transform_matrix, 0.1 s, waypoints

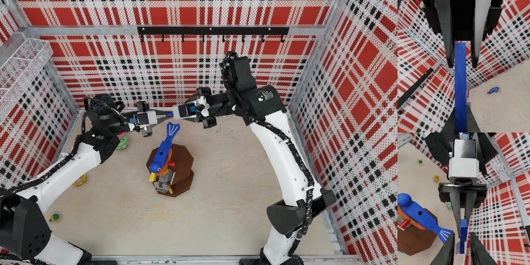R 313 -18 431, 18 89 -42, 70 18 69, 20. L 348 11 388, 18 -98 6, -71 -17 -68, 7. Camera -124 -61 876, 64 -1 -77, -1 -100 1
right matrix: -0.689 0.702 0.181 0.313 0.418 0.181 0.890 -0.018 0.593 0.689 -0.418 0.431; gripper: 0.020
left matrix: -0.676 -0.714 0.183 0.348 -0.084 -0.171 -0.982 0.011 0.733 -0.678 0.056 0.388; gripper: 0.007

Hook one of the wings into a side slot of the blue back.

right matrix: -0.693 0.696 0.188 0.308 0.417 0.175 0.892 -0.035 0.588 0.697 -0.411 0.440
left matrix: -0.671 -0.718 0.186 0.348 -0.083 -0.177 -0.981 0.011 0.737 -0.673 0.059 0.388; gripper: 0.000
